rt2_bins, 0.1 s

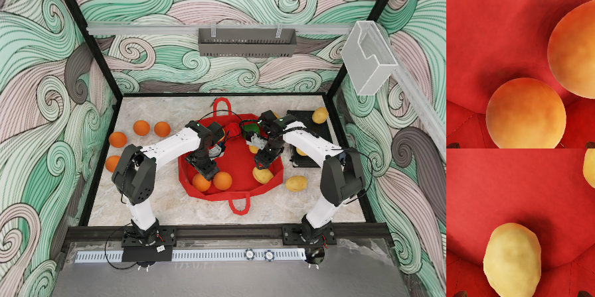R 270 -148 109, 0 14 -99, 75 -66 -9, 74. L 228 104 100, -7 1 -100, -72 -69 4, 84. Camera -200 33 949, 54 -1 -84, -1 -100 1

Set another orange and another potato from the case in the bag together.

0 141 113 134 128 123 110 22 133 149 132 127 116 129 1
